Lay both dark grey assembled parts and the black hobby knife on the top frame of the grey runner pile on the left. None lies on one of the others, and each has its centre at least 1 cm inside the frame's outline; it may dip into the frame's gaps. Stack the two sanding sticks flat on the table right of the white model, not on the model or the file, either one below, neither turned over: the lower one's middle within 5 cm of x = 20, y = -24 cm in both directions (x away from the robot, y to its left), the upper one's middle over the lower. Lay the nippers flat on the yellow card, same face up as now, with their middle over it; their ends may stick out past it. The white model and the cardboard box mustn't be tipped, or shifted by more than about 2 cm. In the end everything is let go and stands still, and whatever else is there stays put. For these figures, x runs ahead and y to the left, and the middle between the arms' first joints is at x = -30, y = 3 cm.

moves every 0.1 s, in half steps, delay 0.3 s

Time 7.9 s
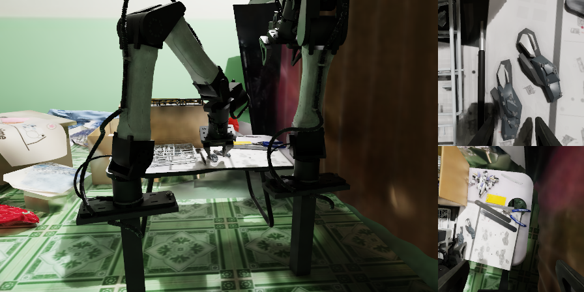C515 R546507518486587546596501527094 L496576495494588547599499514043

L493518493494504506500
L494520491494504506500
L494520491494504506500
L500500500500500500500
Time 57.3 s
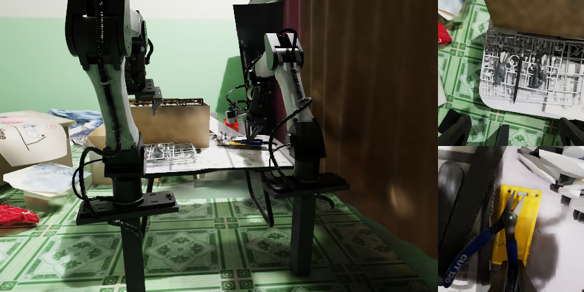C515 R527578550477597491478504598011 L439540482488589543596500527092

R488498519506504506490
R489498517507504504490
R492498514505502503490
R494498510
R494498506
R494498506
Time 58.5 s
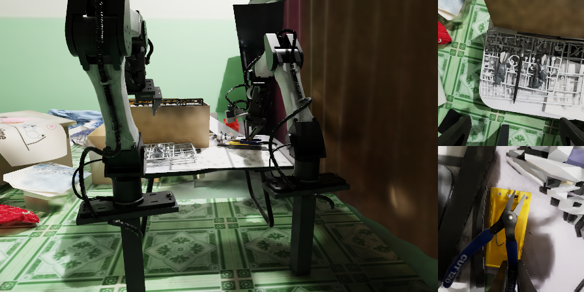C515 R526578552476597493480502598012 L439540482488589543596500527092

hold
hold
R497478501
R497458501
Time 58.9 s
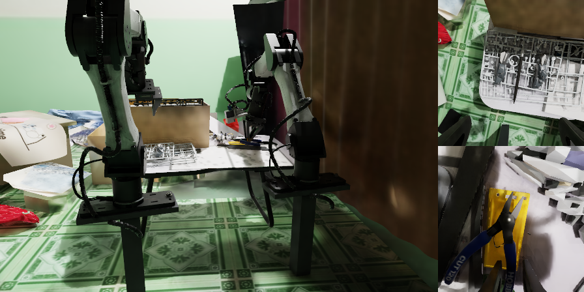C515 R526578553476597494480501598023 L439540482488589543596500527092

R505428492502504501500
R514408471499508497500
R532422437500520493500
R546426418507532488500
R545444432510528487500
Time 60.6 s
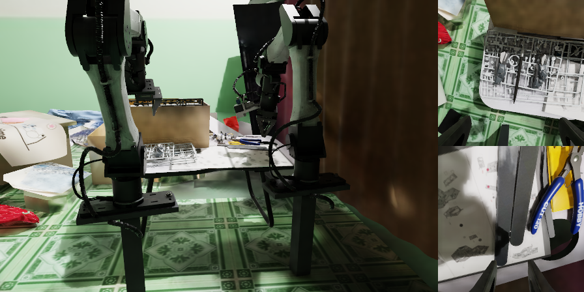C515 R538567527490599510516492598034 L439540482488589543596500527092

R532504499504508490500
R531508496502508489500
R532512494499506490500
R531518491495506490500
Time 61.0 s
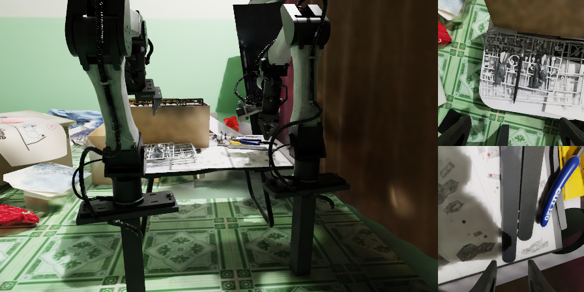C515 R540569524494599510521491597034 L439540482488589543596500527092

R530520490495506490500
R529516492496506491500
R529508495499504490500
R528506496502504489500
R528506496502504489500
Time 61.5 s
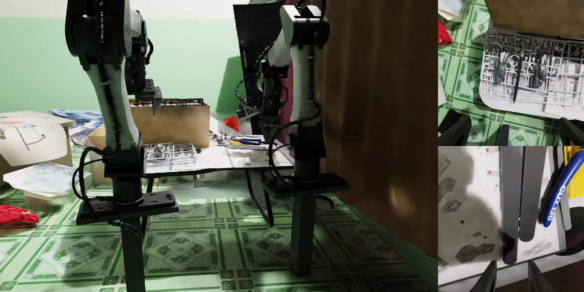C515 R540570524494599508522493597034 L439540482488589543596500527092

R528506496502504489500
R527506495501504491500
R527506495501504491500
R524504496501504491500
R519502496500502493500
R519502496500502493500
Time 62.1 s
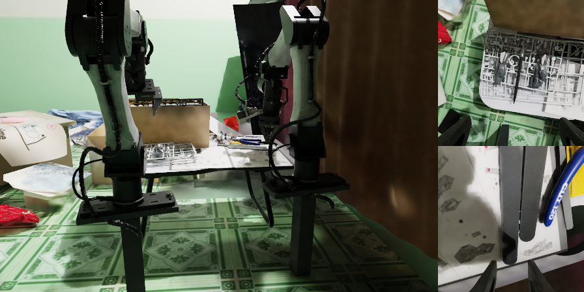C515 R541571524495600508522493597034 L439540482488589543596500527092

R518502497501502494500
R518502497501502494500
R518502497501502494500
R518502497501502494500
R518502497501502494500
R518502497501502494500
R514502497
R508498498
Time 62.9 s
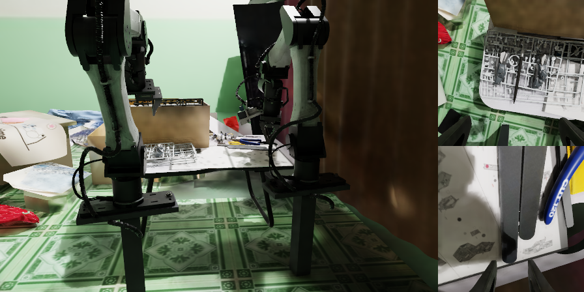C515 R542571524496600508523493597034 L439540482488589543596500527092

R504496500
R502494501
R502494501
R502494501
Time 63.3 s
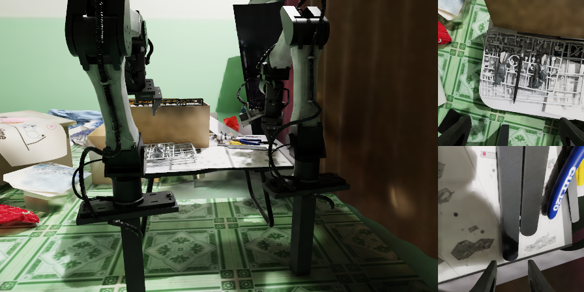C515 R543572523498600508524493597034 L439540482488589543596500527092

R502494501
R502494501
R502494501
R502500501500502500511
R504506500498504499511
R506508501496504500506
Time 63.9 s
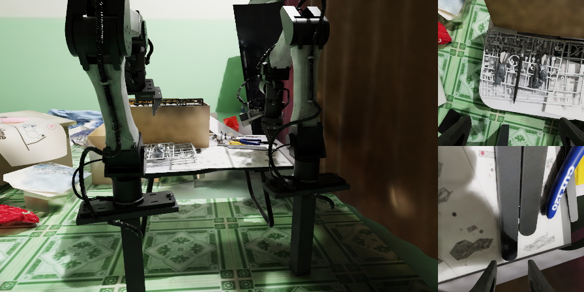C515 R544572524498600508524493597034 L439540482488589543596500527092

R506512501496504500500
R506518501493504500500
R503520502491504499500
R502522501491504499500
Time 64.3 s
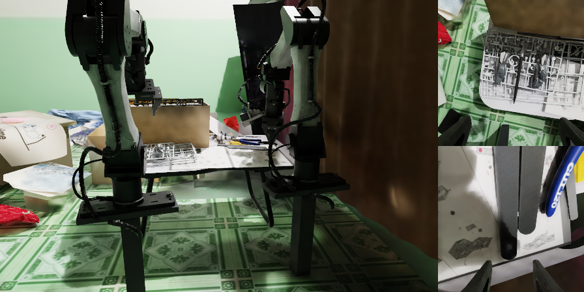C515 R544572524498600508524492597045 L439540482488589543596500527092

R499520502491502499500
R499516502493502500500
R499518502493502500500
R499518502493502500500
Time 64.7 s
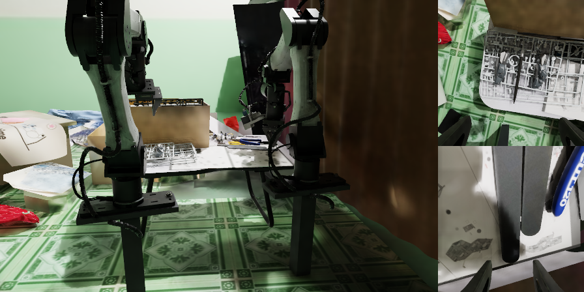C515 R545575523499600505525496597045 L439540482488589543596500527092

R499518502493502500500
R499520502491502499500
R500520500491502499500
R499518502493502500500
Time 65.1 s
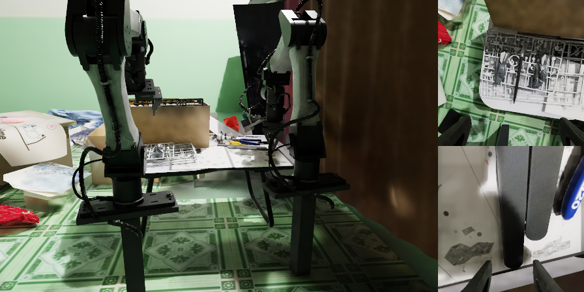C515 R545577522499600501525499597045 L439540482488589543596500527092

R499516502493502500500
R500500500500500500500
hold
R500498500
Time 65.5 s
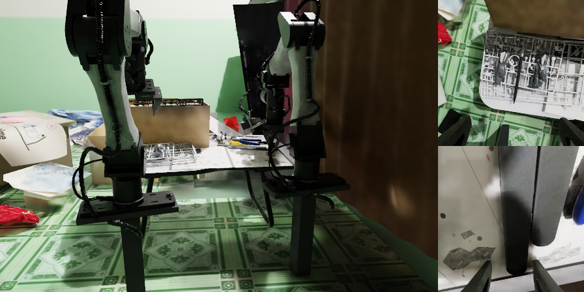C515 R545579522500600499525501597045 L439540482488589543596500527092

R500496500
R500494500
R501494498
R501494498
R502494504500502500478
R502496508500502500478
R502496508500502500474
R499496509500502500485
R499496509500502500488
R499496509500502500488
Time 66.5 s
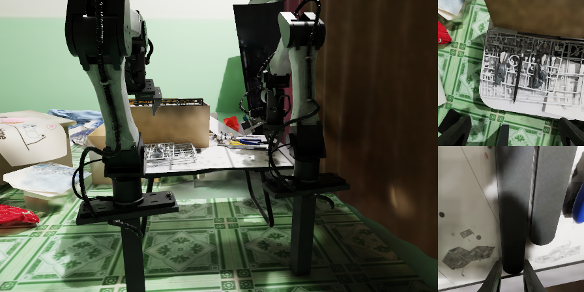C515 R546579522500600499526501597021 L439540482488589543596500527092

R499496509500502500488
R499472509
R499450509
R507428535501494498490
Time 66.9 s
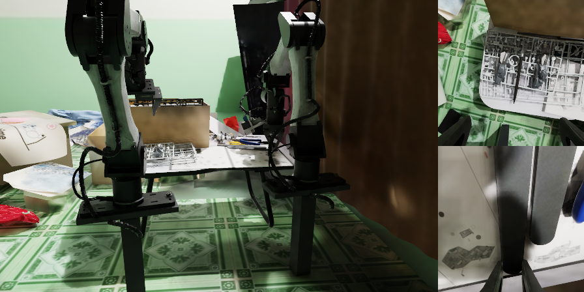C515 R546579522500600499526501597021 L439540482488589543596500527092

R515418554501486498490
R523438569499478497490
R523478564492472497490
R522512552486470496490
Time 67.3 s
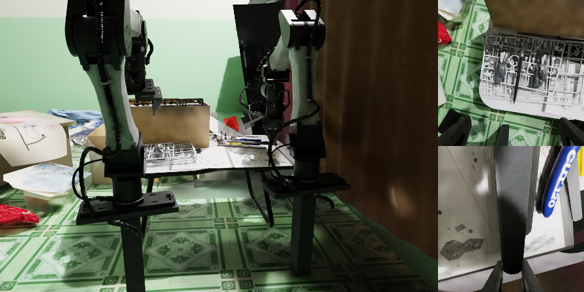C515 R546570530499600506525495597021 L439540482488589543596500527092

R515518526485474498490
R513508536489474498490
R514500549492472497490
R518502570495472497490
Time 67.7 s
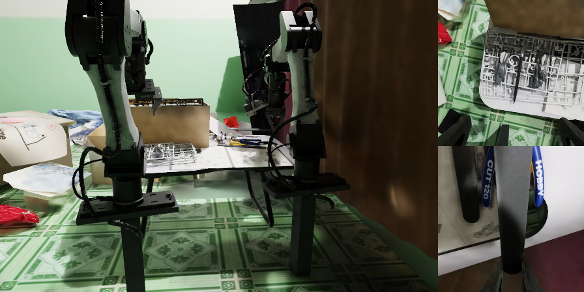C515 R550567542500600508517492598021 L439540482488589543596500527092

R515510545494476499490
R515516533491476499490
R512516529489476498490
R511516540492476497490
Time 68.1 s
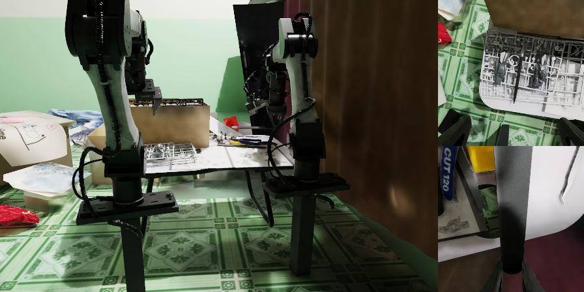C515 R552566554500599511506489599021 L439540482488589543596500527092

R508518533491478499490
R506516513489482498490
R503524499486486500490
R500530488483490501490
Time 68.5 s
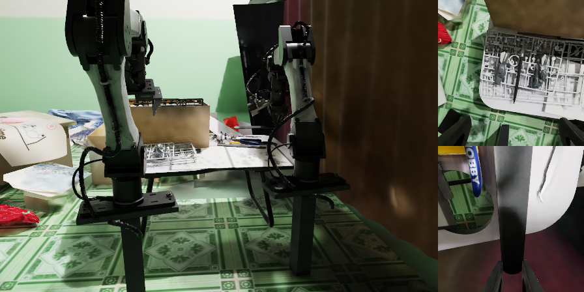C515 R555567564501599513496487599021 L439540482488589543596500527092

R500534486483492501490
R498534485483494501490
R500530486483494501490
R499528487483496501490
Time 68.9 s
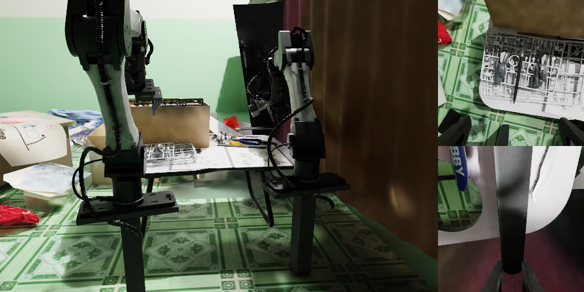C515 R556569566501599512492488599021 L439540482488589543596500527092

R499530487483496501490
R499526483483496501490
R497522482486496500490
R497514482487496501490
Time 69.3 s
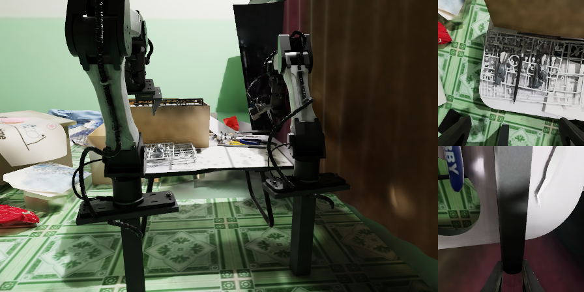C515 R556572567501600509491491599021 L439540482488589543596500527092

R499512483488496500490
R499512483488496500490
R499512483490496501490
R497512482489496503490
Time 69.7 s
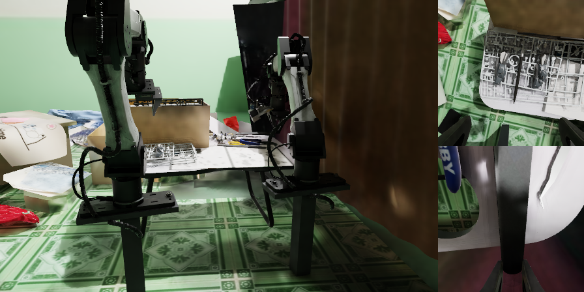C515 R556573567501600507491493599021 L439540482488589543596500527092

R497512482489496503490
R499512483490496501490
R496512483490496501490
R496512483490498501490
R496512483490498501490
R496512483488498500490
R496512483490498501490
R496512483489498503490
R496512483489498503490
R496512483490498501490
R496512483488498500490
R496512483490498501490
R496512483490498501490
R496512483489498503490
R496512483489498503490
R496512483490498501490
R496512483490498501490
R496512483490498501490
R496512483490498501490
R497516479487498501490
R494522475487498501490
R494526472486498500490
R495528471486498500490
R494530472486498500490
R495534473486498500490
R493532477486498500490
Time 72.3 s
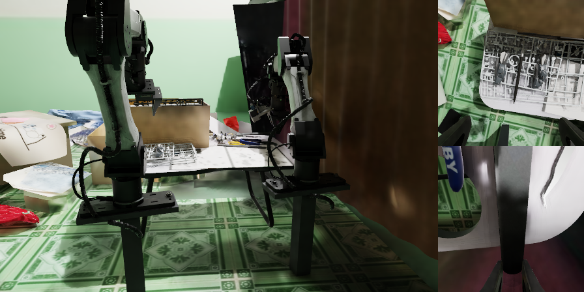C515 R556574566501600506490494599021 L439540482488589543596500527092

R493536477486498500490
R493540477485498502490
R493538477485498502490
R493540477485498502490
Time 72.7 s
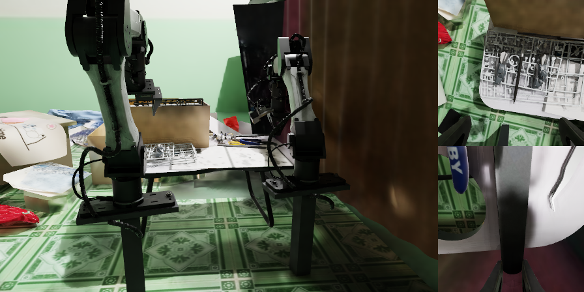C515 R556575565500600504490496599021 L439540482488589543596500527092

R496540476485498502490
R495536478486498500490
R494538475486498500490
R494538475485498502490
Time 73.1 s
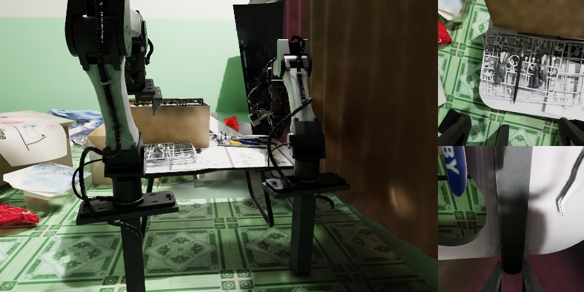C515 R556578564500600502490498600021 L439540482488589543596500527092

R494538475485498502490
R494538475486498500490
R494538475486498500490
R494538475486498500490
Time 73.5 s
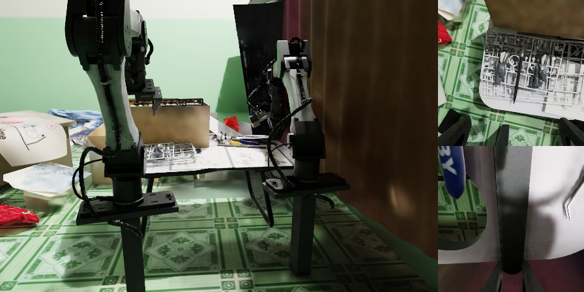C515 R556580564500600501491499600021 L439540482488589543596500527092

R494538475485498502490
R494538475485498502490
R500500500500500500490
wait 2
R498498499
R498496499
R498494499
R498494499
R498494499500500500514
R498494499500500500513
R498494499500500500510
R498494499
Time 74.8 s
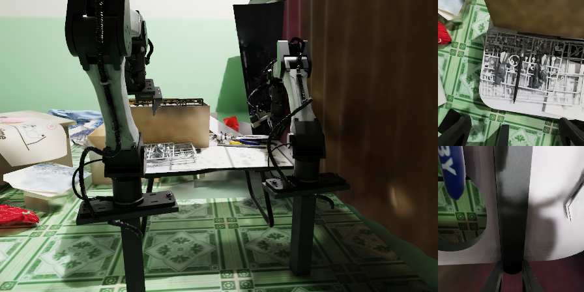C515 R556580564500600501491499600022 L439540482488589543596500527092

R498494499
R498494499
R498474499
R498452499
R490422486502504501500
R481400474503508502500
R465414443505516503505
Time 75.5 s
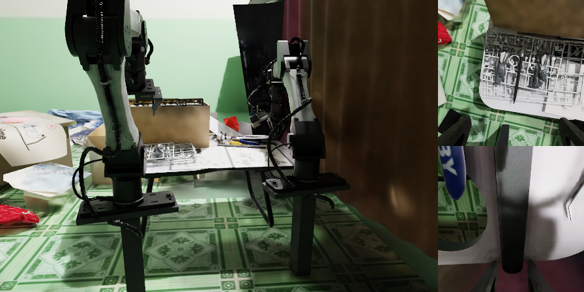C515 R556578564500600500491500600033 L439540482488589543596500527092

R453424428511522505505
R441444421515526507500
R435462443522528507500
R435474457526530507500
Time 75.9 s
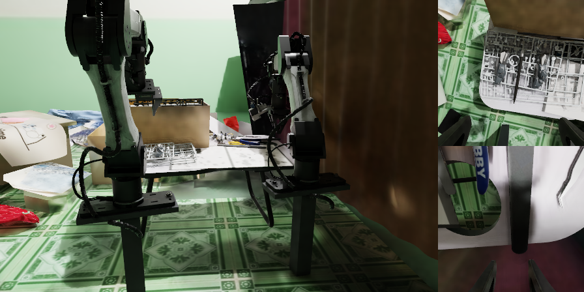C515 R555571559500600499495501600036 L439540482488589543596500527092

R437476461528530508500
R441478466530530509508
R447480476530530509508
R453484485527526510500
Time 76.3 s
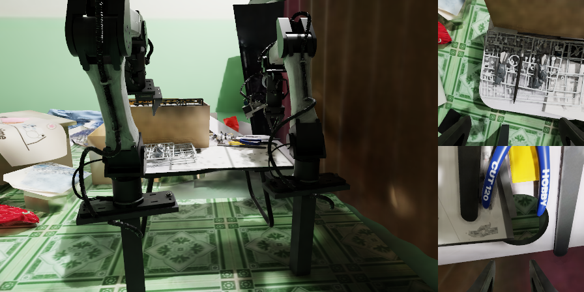C515 R547568543500600500506500600038 L439540482488589543596500527092

R459486493525522509500
R468486501522518507500
R476490508516512505500
R482494514511508505500
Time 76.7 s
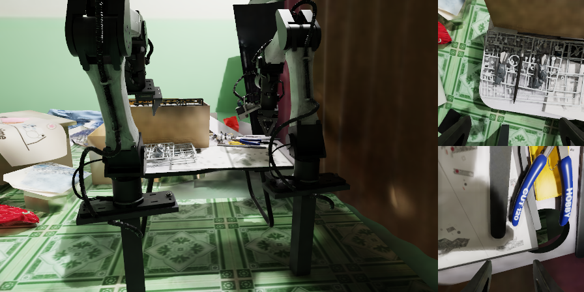C515 R540568533499600506519494598045 L439540482488589543596500527092

R485500512508506503500
R485506509505504503500
R484510507503502502500
R485516505502500501500
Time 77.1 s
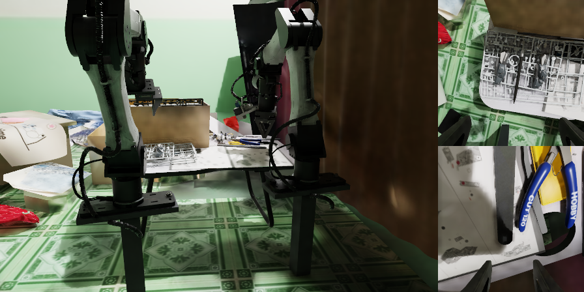C515 R539568532499600508523493597045 L439540482488589543596500527092

R486520503499500502500
R486520503
R488514504
R487510506
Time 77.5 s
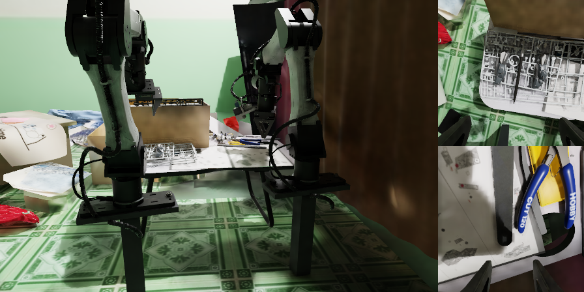C515 R539569532499600508524493597045 L439540482488589543596500527092

R487508506
R487508506
R487508506
R487508506
R490506505
R492506505
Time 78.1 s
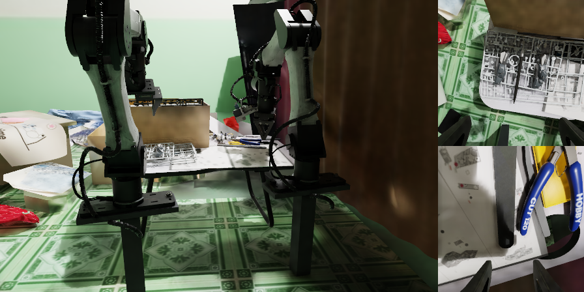C515 R538570532499600506524494597045 L439540482488589543596500527092

R496502502
R496502502
hold
hold
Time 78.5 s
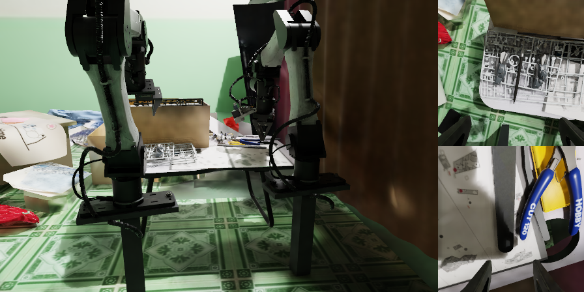C515 R537571532499600507524493597045 L439540482488589543596500527092

hold
R496506500499500502500
R495512497497502501500
R494516494496502500500
R496518495494502499500
R498516496494500499500
R499512497
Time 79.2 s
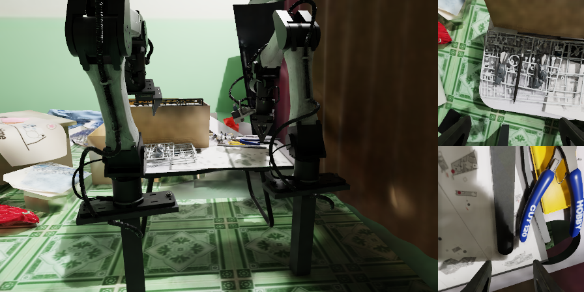C515 R537572532499600506525494597045 L439540482488589543596500527092

R501510498496500500500
R501512498
R502512497496500500500
R500514496496500500500
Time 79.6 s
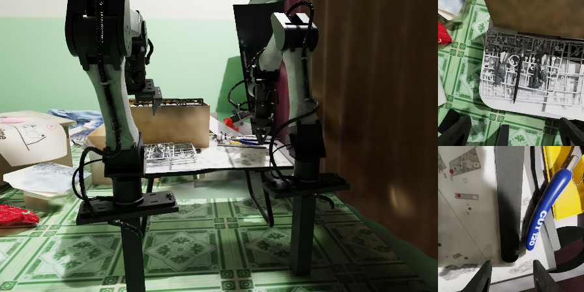C515 R537575531499600503525497597045 L439540482488589543596500527092

R500514496494500499500
R500514496
R501514494494500499500
R501514494494500499500
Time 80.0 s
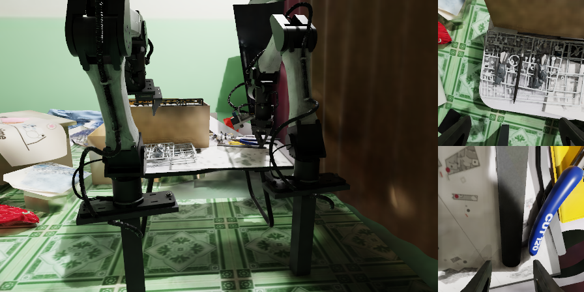C515 R537577531500600501525499597045 L439540482488589543596500527093

R501512494
R501514494494500499500
R503518492491500499500
R500500500500500500500
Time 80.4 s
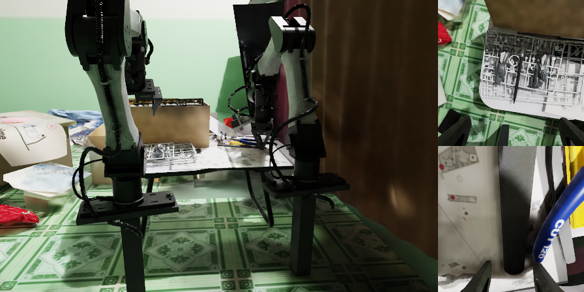C515 R537579530500600499525501597045 L439540482488589543596500527093

hold
R500498500
R500496500
R501494498
R501492498
R501492498
R501490498
R501488498
R501486498
R501484498
R503482499
R503480499
R502478497
R503480499500500500478
R503480502502500501478
R503482502502500501473
R503482502502500501484
R503480502502500501489
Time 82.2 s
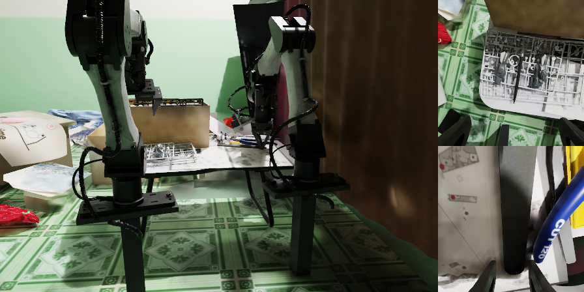C515 R537579530500600498525501597030 L439540482488589543596500527093

R503482502502500501489
R503482502502500501489
R503460502
R503438502
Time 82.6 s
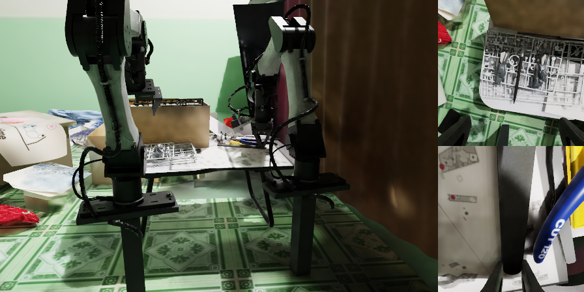C515 R537579530500600498525501597020 L439540482488589543596500527093

R516412527503494499490
R531392548506486499490
R545410564507480500490
R560448559502476497490
R565486550494472494490
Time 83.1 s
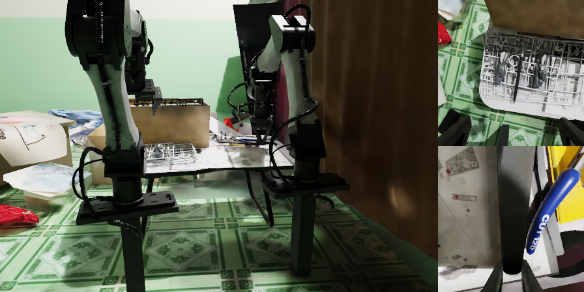C515 R536573533500600500524500597020 L439540482488589543596500527093

R563500551492468495490
R560494559496468495490
R561486564499468494490
R557488559500468496490
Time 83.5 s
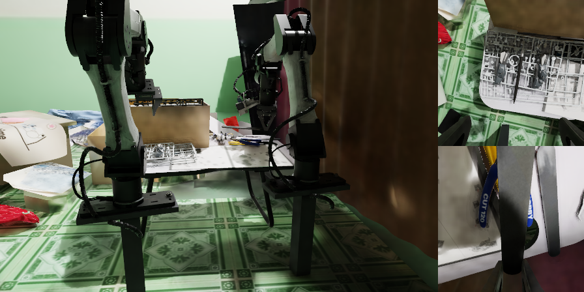C515 R544567548499600506514494599020 L439540482488589543596500527093

R553492547499470494490
R546498531496472495490
R542496524495476497490
R534494514495482497490
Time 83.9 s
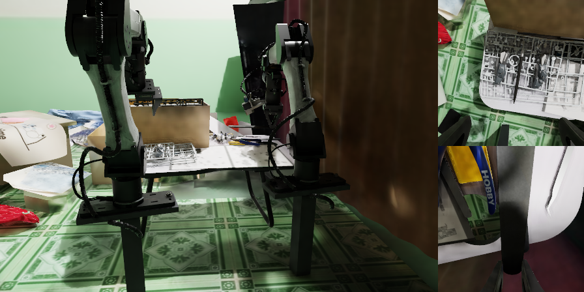C515 R551567561500599510502490599020 L439540482488589543596500527093

R528500501492488497490
R521506492489492498490
R519510488487494499490
R521512489487496499490
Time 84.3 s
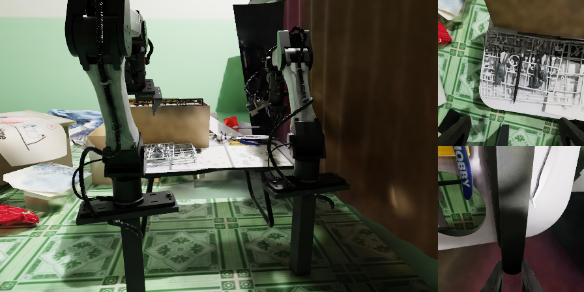C515 R554568566500599511494489599020 L439540482488589543596500527093

R521510489488496500490
R522508488488496500490
R521506489488498500490
R521500489491498499490
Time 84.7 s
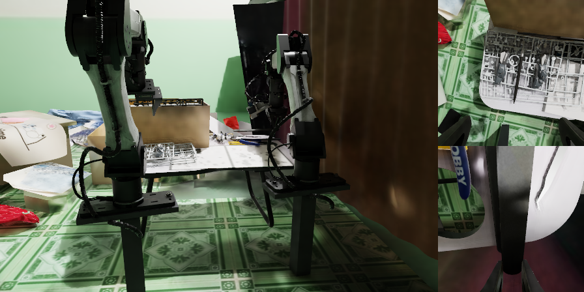C515 R554571566500600508492492599020 L439540482488589543596500527093

R519494488491498499490
R517490487493498500490
R519490488493498500490
R517492487493498500490
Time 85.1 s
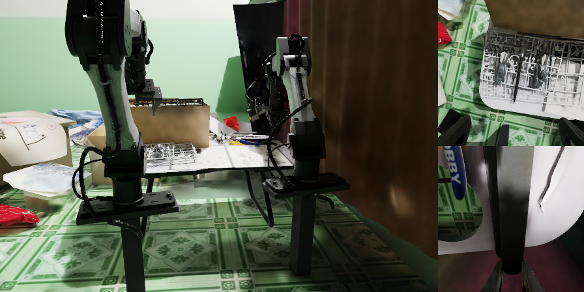C515 R554573566500600505491495599020 L439540482488589543596500527093

R517492487493498500490
R517492487493498500490
R517492487493498500490
R517492487494498499490
R519492488494498499490
R519492488494498499490
R519492488494498499490
R519492488494498499490
R519492488494498499490
R516492489
R510496492
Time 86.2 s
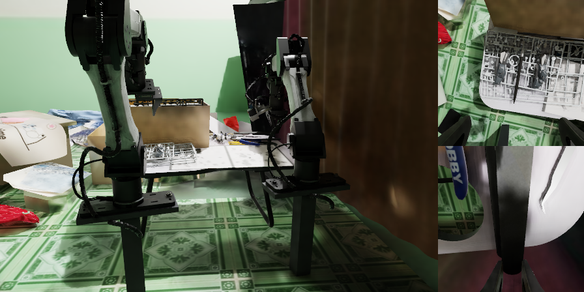C515 R555573566500600505491495600020 L439540482488589543596500527093

R504498493
hold
hold
hold
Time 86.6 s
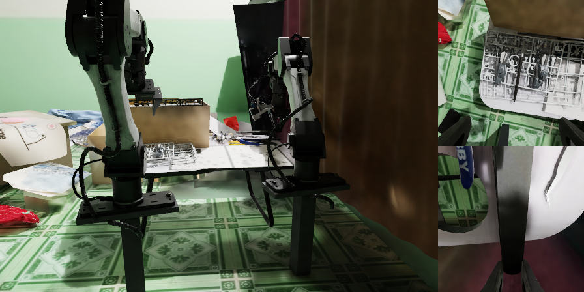C515 R557572565500600503491497600020 L439540482488589543596500527093

hold
R498506499
R498512499497500501490
R498516499
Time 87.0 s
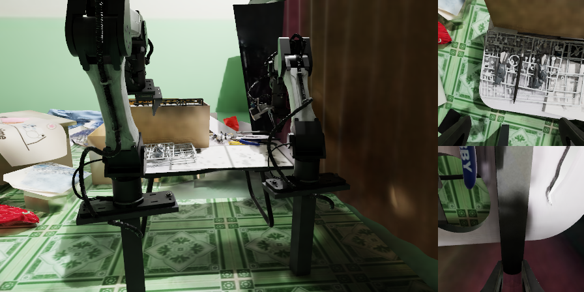C515 R557572565500600502491498600020 L439540482488589543596500527093

R498520496494500501490
R498520496
R499516497496500500490
R499516497
R500518496496500500490
